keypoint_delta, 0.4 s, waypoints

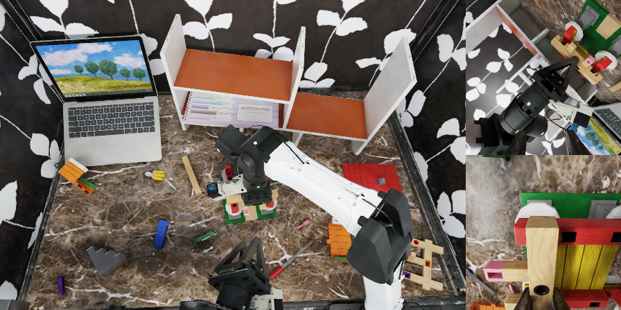R 54 696 270, -1 100 1, -15 -1 99, 18. L 36 581 119, 29 36 89, -68 73 -7, 37. Camera 818, 0 87 49, 100 -1 0

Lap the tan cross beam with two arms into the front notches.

R500502498498500515503501484 L500500500497503500503497500
